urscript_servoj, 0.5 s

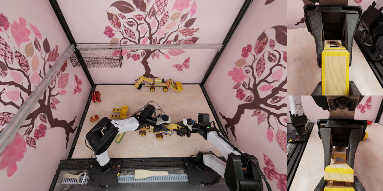R joints -3 61 23 -15 -80 -57, 192 -151 169, 16 98 -14, 99 -15 6, 31. L joints -47 100 56 13 49 26, 200 -107 155, -19 -91 -36, -98 21 -2, 31. Camera -123 63 887, 63 -1 -77, -2 -100 0
servoj([-0.0515, 1.0696, 0.3963, -0.2626, -1.3970, -0.9887]) # right
rq_move(169) # right
servoj([-0.8287, 1.7509, 0.9745, 0.2187, 0.8529, 0.4556]) # left
rq_move(169) # left

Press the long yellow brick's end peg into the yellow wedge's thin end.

servoj([-0.0732, 1.0891, 0.4007, -0.3288, -1.3419, -0.9942]) # right
rq_move(173) # right
servoj([-0.7906, 1.7395, 0.9577, 0.2076, 0.8967, 0.4597]) # left
rq_move(206) # left
